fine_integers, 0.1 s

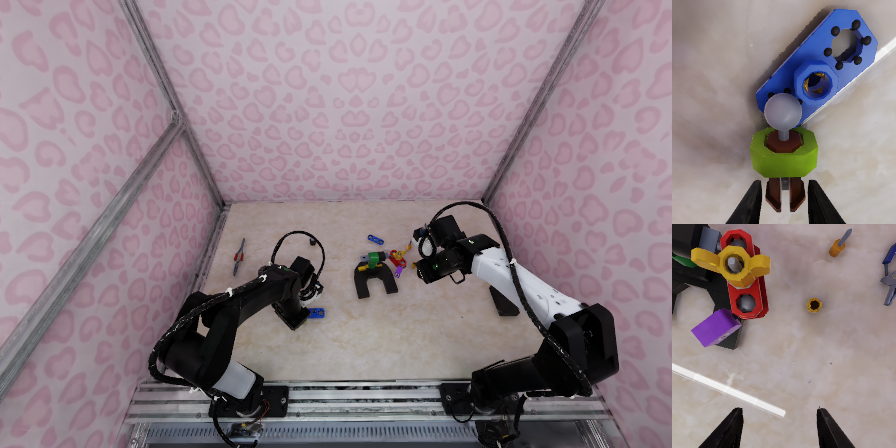R 309 -201 140, 34 11 -93, 40 -91 4, 47. L 204 202 34, -3 1 -100, -70 -71 1, 32. Camera -133 67 872, 66 0 -75, -1 -100 -1
30915,-20104,14025,-29867,-6406,-5676,4739,20365,20212,3396,-29062,11858,455,3151

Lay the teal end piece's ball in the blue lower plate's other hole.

30935,-20098,14034,-29861,-6403,-5699,4614,20575,20043,5944,-29124,11883,151,3186
